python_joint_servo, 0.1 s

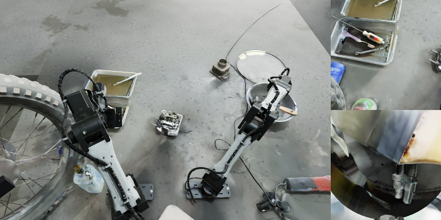R joints -42 142 131 -66 2 -3, 394 -540 69, 16 -19 -97, -64 -77 5, 15. L joints 29 60 96 -84 16 23, 203 232 371, 70 5 -71, 1 -100 -7, 94. Camera -190 20 968, 56 -1 -83, -3 -100 -1
right.servo_j([-0.733, 2.475, 2.293, -1.147, 0.033, -0.056])
right.gripper.move(0.015)
left.servo_j([0.504, 1.042, 1.674, -1.473, 0.287, 0.409])
left.gripper.move(0.094)

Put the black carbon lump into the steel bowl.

right.servo_j([-0.744, 2.454, 2.188, -1.004, 0.032, -0.085])
right.gripper.move(0.000)
